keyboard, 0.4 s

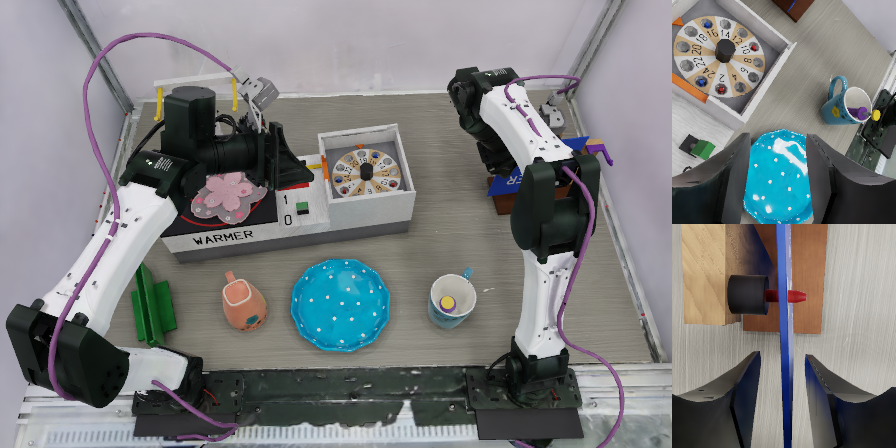R 322 801 612, 67 73 11, 12 4 -99, 31. L -81 638 490, 83 37 41, 54 -42 -73, 41. Camera 938, -3 86 51, 100 3 0

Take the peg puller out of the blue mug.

R> a14 r18 s3 q4 L> d22 f21 s37 i4 q2 j2
